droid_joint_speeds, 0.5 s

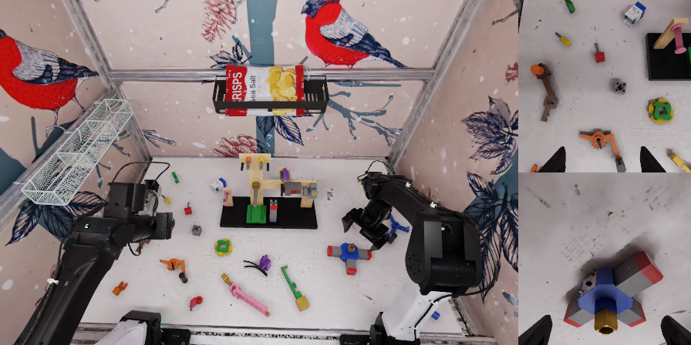R joints -3 101 74 -68 -6 46, 290 -302 69, -10 11 -99, -76 -65 0, 89. L joints -3 54 59 -58 -2 -4, 249 292 213, 60 -1 -80, 0 -100 1, 59. Camera -120 -6 802, 70 4 -72, 3 -100 -2

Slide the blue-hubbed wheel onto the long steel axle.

[0.00, 0.00, 0.00, 0.00, 0.00, 0.00, 0.03, 0.00, 0.00, 0.00, 0.00, 0.00, 0.00, 0.36]
